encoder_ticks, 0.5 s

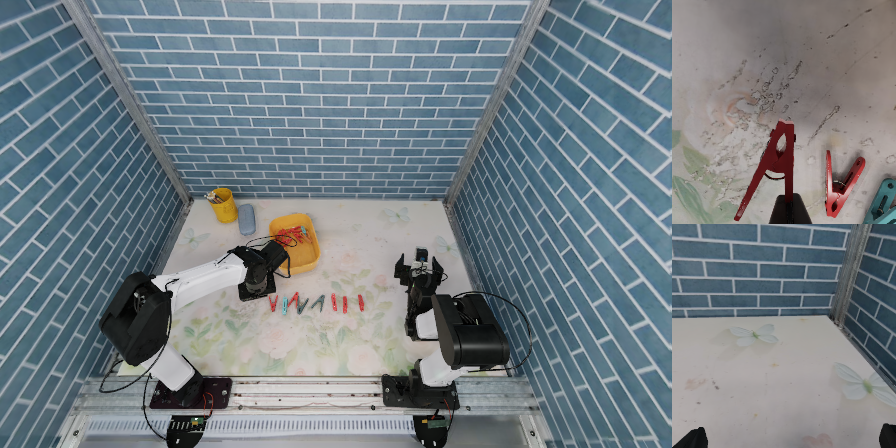R joints 1 89 10 71 13 -4, 359 -341 128, 97 -22 -13, -20 -97 11, 92. L joints -36 96 63 -55 -16 -53, 266 168 73, 20 19 -96, 31 -94 -12, 2. Camera -127 -67 879, 64 -1 -77, 0 -100 1
2059,3057,2162,2858,2195,1999,92,1638,3137,2768,1426,1872,1445,2

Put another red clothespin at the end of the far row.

2059,3057,2162,2858,2195,1999,92,1611,3101,2598,1616,1898,1522,0
